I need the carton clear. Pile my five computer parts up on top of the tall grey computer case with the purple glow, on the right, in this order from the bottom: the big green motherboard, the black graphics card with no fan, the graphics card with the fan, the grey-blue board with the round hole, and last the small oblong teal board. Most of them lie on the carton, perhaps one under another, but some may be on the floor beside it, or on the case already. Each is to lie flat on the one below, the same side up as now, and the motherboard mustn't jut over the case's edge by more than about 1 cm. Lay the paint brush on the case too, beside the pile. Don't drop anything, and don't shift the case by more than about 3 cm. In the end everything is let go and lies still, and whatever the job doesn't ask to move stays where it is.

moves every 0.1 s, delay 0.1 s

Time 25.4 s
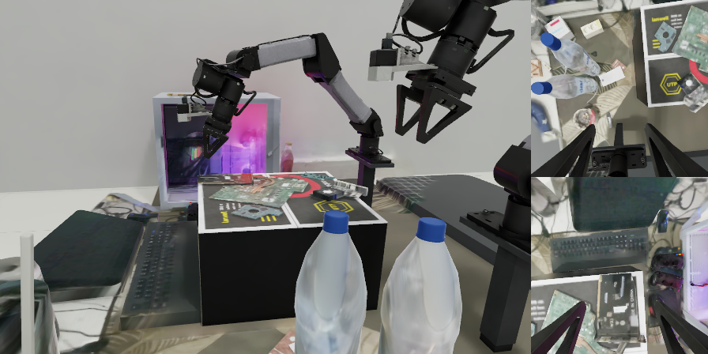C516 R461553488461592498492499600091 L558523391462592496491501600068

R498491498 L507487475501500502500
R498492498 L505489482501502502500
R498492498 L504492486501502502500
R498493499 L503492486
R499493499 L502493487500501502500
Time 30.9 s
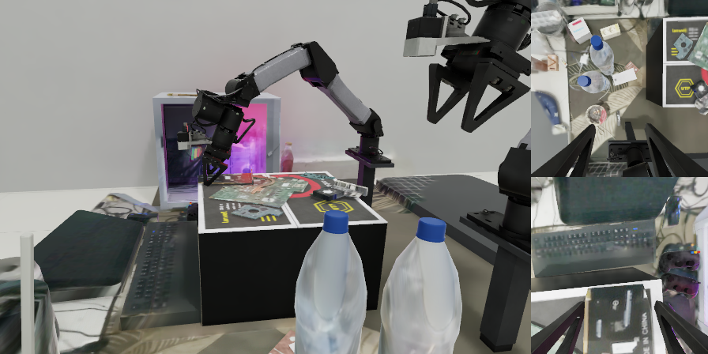C516 R460571488461592499494498600091 L561516374460591495485499599068

R497499498
R497499498
R498500499
R498499499
hold
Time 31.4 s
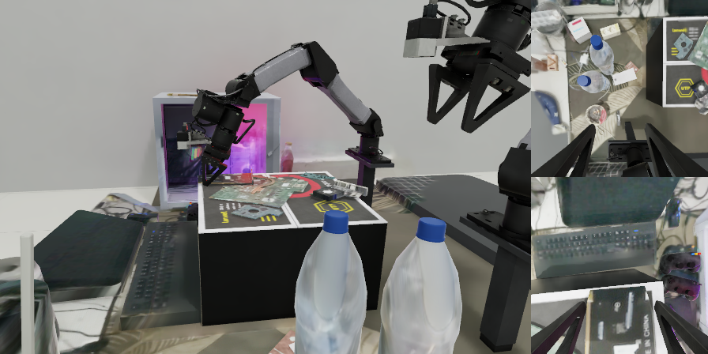C516 R459571487459591498493499600091 L561517374460591495485499599068

hold
hold
R500500500500500500460
R500500500499500500460
R500500500499500500460
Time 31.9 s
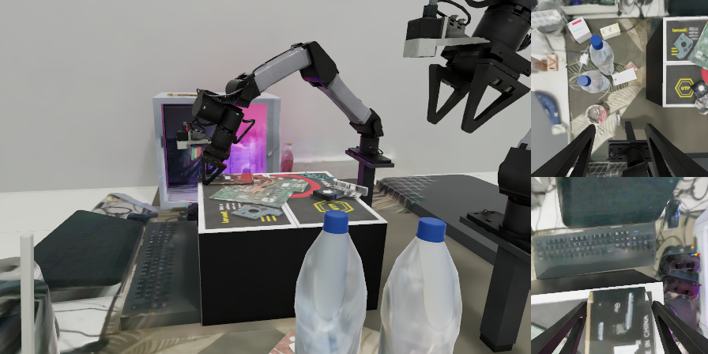C516 R459571487459591499494499600085 L561517374460591495485499599068

R500500500500500500460
R500500500500500499460
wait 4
R500489500
R500478500
R500468500
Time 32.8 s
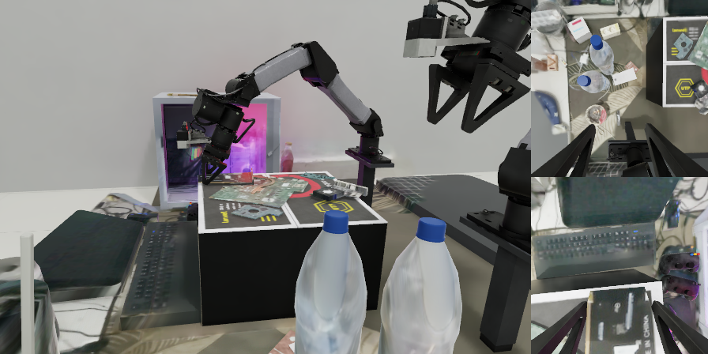C516 R459569487459591499494499600085 L561517374460591495485499599068

R501463500
R515454491499500500490
R527445482
R536448475
R537453470498500501490
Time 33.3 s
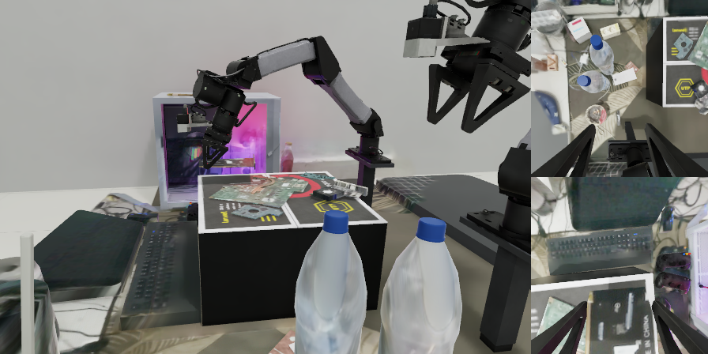C516 R464555482459591497492499600085 L561517374460591495485499599068

R536462473
R525476487
R524484489500503500490
R526487487500504501490
R532485482500503501490
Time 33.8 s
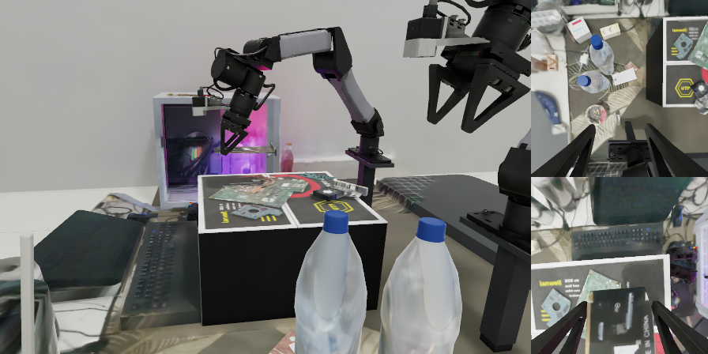C516 R475547471459591495491502600085 L561517374460591495485499599068

R528487484
R529491483
R529495485501503501490
R532496484501504501490
R527495487501503501490
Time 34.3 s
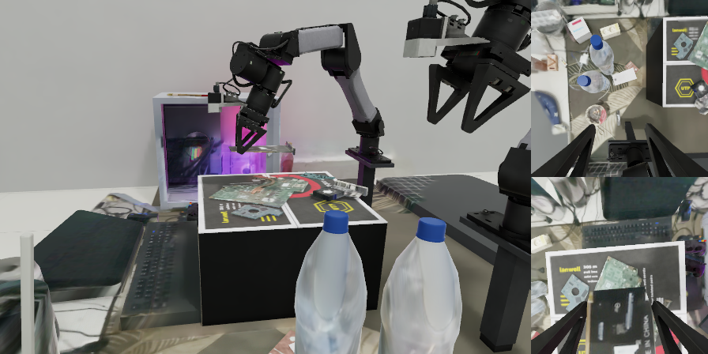C516 R486545461459591494490503599085 L561517374460591495485499599068

R528494485500503501490
R528495486500503501490
R532496484501504501490
R527496488501503501490
R528498486501503501490
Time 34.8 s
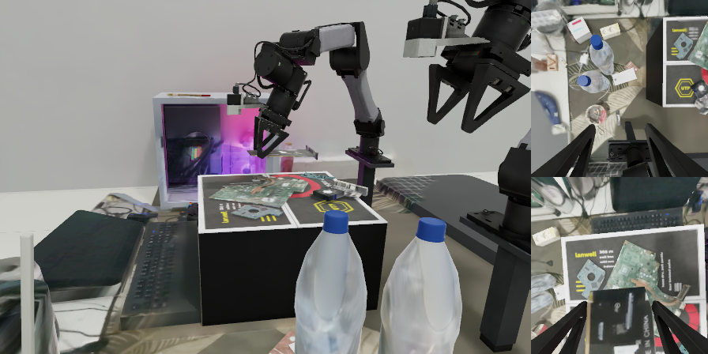C516 R499545450459591492489504599085 L561517374460591495485499599068

R527500485501503501490
R528502483501504502490
R523502486501503502490
R523507484501503502490
R522513483501504501490
